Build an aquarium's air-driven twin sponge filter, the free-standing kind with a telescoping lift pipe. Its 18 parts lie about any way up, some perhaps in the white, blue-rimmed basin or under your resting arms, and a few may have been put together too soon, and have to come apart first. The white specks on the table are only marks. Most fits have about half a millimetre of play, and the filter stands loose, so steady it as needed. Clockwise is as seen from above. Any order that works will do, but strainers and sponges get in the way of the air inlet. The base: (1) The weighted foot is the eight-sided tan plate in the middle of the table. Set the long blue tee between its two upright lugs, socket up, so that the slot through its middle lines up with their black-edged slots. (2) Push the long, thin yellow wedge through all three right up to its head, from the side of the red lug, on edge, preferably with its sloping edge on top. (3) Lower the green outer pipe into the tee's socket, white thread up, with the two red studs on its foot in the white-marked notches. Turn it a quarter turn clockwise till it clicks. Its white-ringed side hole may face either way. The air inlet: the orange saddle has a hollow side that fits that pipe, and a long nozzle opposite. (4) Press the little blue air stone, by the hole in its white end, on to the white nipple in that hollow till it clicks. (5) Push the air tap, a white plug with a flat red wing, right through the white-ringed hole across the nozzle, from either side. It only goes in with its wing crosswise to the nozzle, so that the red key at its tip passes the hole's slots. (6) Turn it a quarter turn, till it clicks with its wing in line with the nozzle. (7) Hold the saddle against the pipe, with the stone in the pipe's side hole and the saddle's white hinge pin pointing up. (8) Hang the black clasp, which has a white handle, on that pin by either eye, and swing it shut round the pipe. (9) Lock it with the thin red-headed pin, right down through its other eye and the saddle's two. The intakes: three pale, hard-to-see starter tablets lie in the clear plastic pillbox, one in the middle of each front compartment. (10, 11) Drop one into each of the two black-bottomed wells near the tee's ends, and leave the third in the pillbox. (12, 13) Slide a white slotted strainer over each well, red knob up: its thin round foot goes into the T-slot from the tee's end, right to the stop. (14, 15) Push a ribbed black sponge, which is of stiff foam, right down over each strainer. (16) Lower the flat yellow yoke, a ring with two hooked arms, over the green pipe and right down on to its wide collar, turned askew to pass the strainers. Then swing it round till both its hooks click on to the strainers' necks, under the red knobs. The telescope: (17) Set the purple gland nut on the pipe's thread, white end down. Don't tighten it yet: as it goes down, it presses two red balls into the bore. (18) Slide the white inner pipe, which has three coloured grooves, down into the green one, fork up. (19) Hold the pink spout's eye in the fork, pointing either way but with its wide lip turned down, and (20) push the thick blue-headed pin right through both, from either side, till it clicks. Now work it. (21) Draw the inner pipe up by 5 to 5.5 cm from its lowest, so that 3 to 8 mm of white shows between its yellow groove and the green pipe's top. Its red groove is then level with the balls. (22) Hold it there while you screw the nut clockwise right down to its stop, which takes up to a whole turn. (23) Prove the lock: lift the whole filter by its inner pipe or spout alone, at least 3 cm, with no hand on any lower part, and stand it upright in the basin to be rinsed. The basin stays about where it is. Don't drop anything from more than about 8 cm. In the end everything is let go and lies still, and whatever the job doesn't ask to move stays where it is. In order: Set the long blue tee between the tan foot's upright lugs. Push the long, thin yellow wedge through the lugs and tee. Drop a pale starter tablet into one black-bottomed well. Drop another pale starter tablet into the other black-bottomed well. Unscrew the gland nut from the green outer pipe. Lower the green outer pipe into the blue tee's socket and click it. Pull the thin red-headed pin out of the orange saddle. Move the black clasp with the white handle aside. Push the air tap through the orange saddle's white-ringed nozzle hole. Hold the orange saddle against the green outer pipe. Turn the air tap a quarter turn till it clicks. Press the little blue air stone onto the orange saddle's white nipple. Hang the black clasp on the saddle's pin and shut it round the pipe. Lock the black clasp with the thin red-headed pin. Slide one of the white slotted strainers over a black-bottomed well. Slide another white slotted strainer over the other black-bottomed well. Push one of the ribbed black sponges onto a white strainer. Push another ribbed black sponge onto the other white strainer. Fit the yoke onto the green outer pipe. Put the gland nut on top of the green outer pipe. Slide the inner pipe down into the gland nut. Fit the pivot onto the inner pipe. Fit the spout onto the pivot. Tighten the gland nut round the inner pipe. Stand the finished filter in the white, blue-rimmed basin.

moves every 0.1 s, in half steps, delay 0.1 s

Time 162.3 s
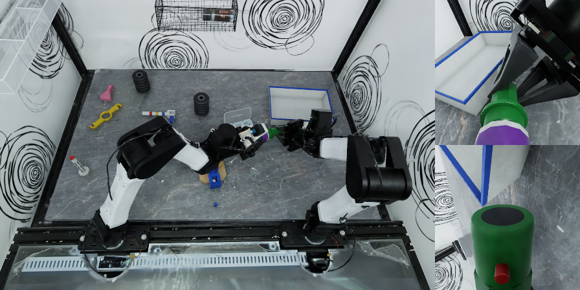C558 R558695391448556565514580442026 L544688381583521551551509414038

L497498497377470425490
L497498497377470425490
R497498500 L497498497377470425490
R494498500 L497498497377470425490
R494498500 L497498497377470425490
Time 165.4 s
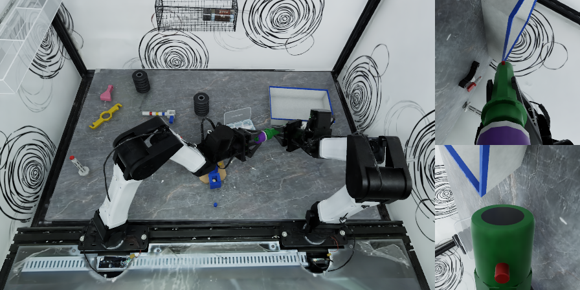C558 R556694390445555563514580442026 L542687379582523552494412547038

R507500504 L509500508500502500518
R504500504 L510500507500502500514
L509498508
L510498507
L509496508
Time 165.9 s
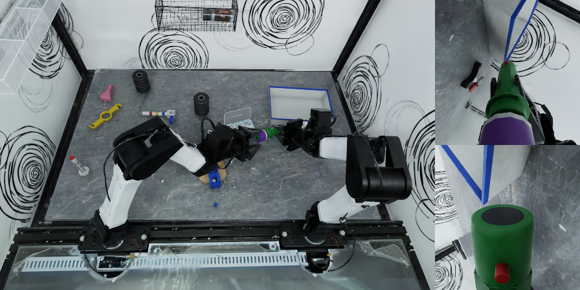C558 R557694391448556565514580442026 L542688379583523551495412548055

L509498508523506513500
L506502505545512527500
L503510500578518548500
L500514500601524564500
L500514500616528574500
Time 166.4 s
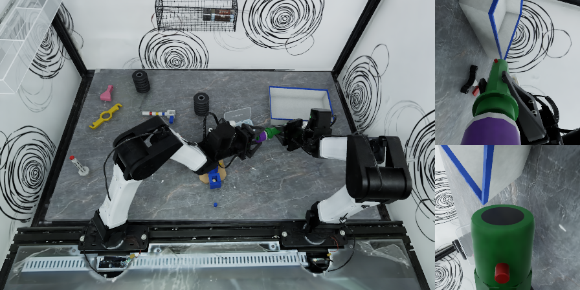C558 R557694391448556565514580442026 L543686379583521551513403519055

L499514501625528580500
L500514500631530582500
L500512503633530582500
L499512504635530583500
L500512503635530583500
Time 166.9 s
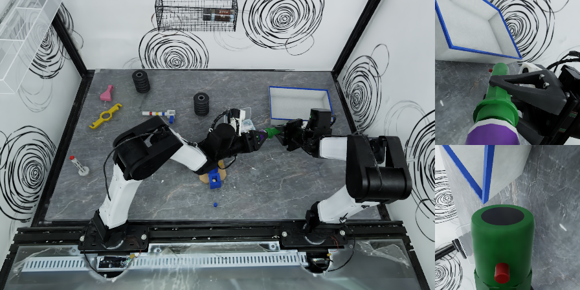C558 R557694391447555564514581443026 L543686380583521551551433445055

L500512503635530583500
L500512503635530583500
L499512504635530583500
L499512504635530583500
L500512503635530583500
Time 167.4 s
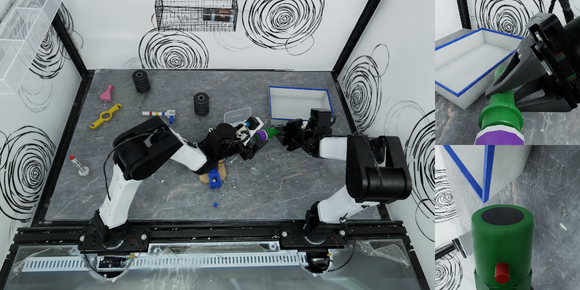C558 R557694391447555564514581443026 L543685380583520551547521414055

L500512503633530582500
L500512503616526572500
L500512503600522563500
L500512503565514542500
L500512503540508525500
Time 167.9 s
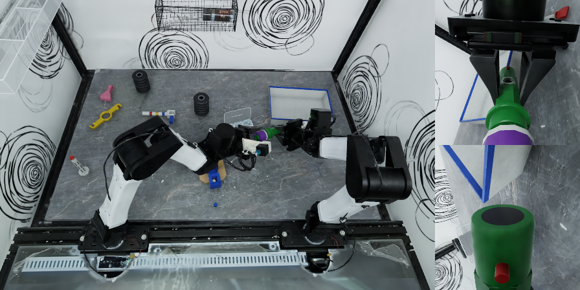C558 R557694391447555564514581443026 L543685380584520551512584447055

L499512504518504513500
L499512504507500507500
L500512503
L500512500
L500512503
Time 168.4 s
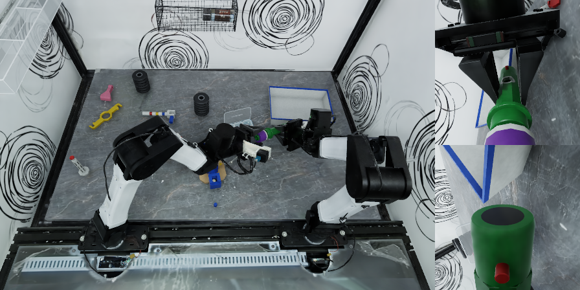C558 R557694391447555564514581443026 L543685380584520550506589454055

L500510503
L500504503
hold
L499496501
hold
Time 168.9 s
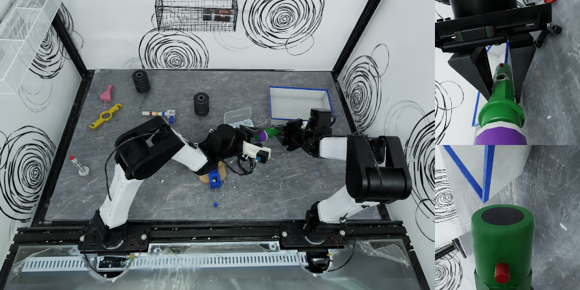C558 R557694391447555564514581443026 L543687380583522551506588453055

hold
hold
hold
hold
hold
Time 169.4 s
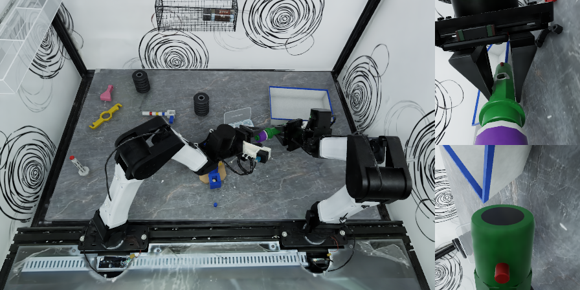C558 R557694391447555564514581443026 L543687380583522551506588453055

L500498500501500499470
L500498500501500499470
L500498500501500499484
L500500500500500500488
L500500500500500500488
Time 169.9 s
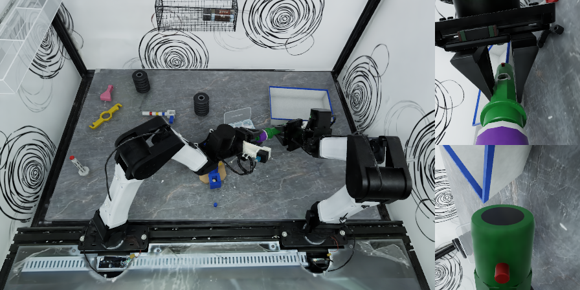C558 R557694391447555564514581443026 L543687380583521551506588453039

L500500500500500500488
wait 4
L499498499490498493490
L496498499481496488490
L497498497459490474490
L497498497441486464490
L498498496419482449490
L497498497402476439490
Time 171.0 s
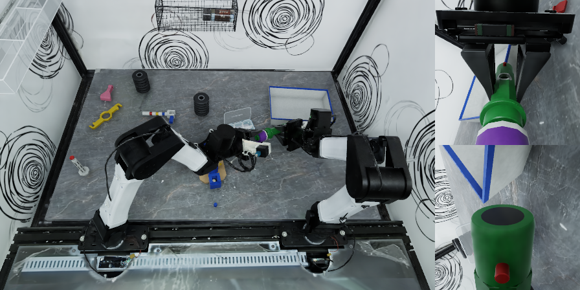C558 R557694391447555564514581443026 L543687380583521551522572435039

L497498497390474431490
L497500497384472428490
L497500497380472427490
L498500496378472426490
L498500496378472426490
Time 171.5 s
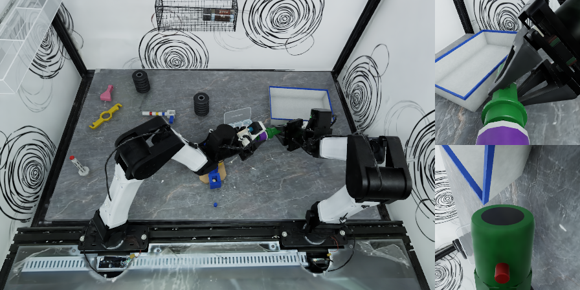C558 R557694391447555565514581442026 L543687381582521553553502415039

L497500495378474426490
L498502496378474426490
L498500496378474426490
L500500492377474425490
L501500493378474426490
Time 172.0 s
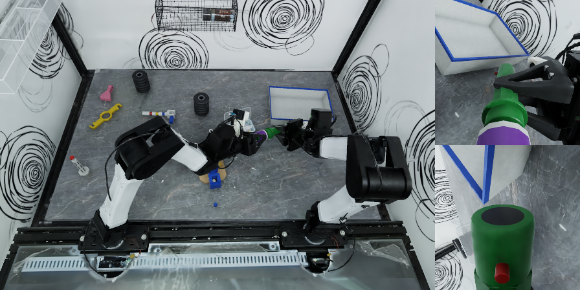C558 R557694391447555564514581443026 L542687381582522553549426454039

L500500494378474426490
L500500494378474426490
L500500494389476432490
L501498493397478438490
L500498494421484450490
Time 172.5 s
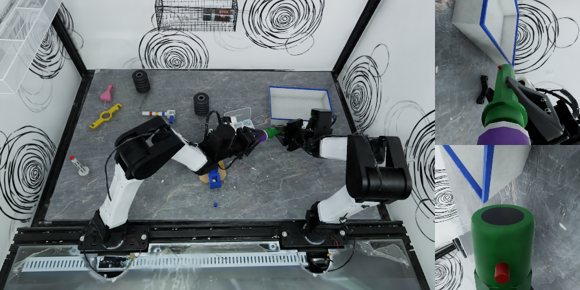C558 R557694391447555564514581442026 L543688380582523553512403522039

L500498494438488461490
L494496492460494475490
L489496488478498486490
L485494484490500493490
L483492482494502497490
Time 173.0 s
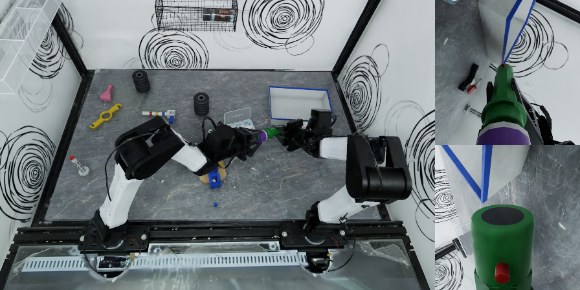C558 R557695391447556564514580442026 L542688379583522552494412546039

L482490484
R502496504 L485490487
R500496503 L492490488
R500496503 L495488490
R497494503 L497486492
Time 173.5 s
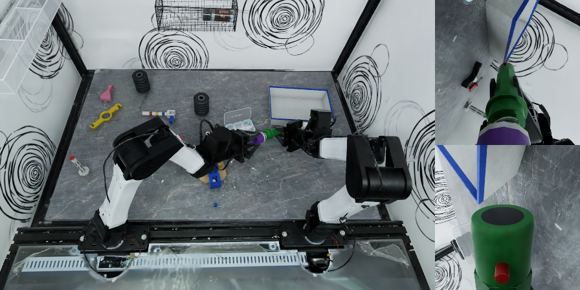C558 R557695391448556564514580442026 L540688378582523552494413548039

R497494503 L497486492
R497494503 L497486492
R500494503 L497488492
R500496503 L501492493
R499496501 L503496494
R500496503 L503496497
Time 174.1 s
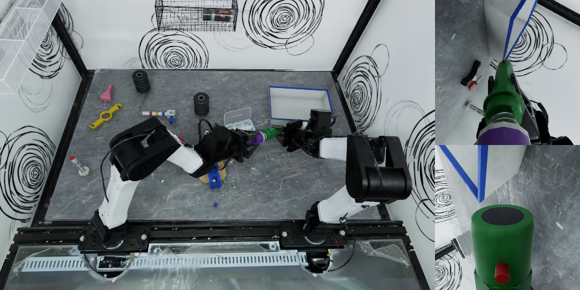C558 R557695391447556564514580442026 L539687378582523552494413548039

L503496497
L501496499
hold
hold
L496496499
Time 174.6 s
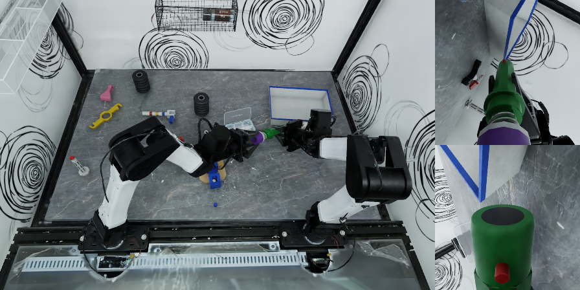C558 R557695391447556564514580442026 L539687378583523551495412548039

L492494500
L484494497
L483494492
L481492488
L481492488
